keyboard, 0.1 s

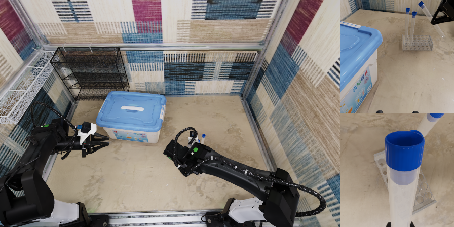R 104 730 350, 22 81 54, 98 -16 -15, 13. L -270 650 382, 92 31 24, 26 -1 -97, 25. Camera 886, 0 77 63, 100 0 0

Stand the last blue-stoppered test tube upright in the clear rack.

R> d6 r3 w2 i6 e1 l1 x13
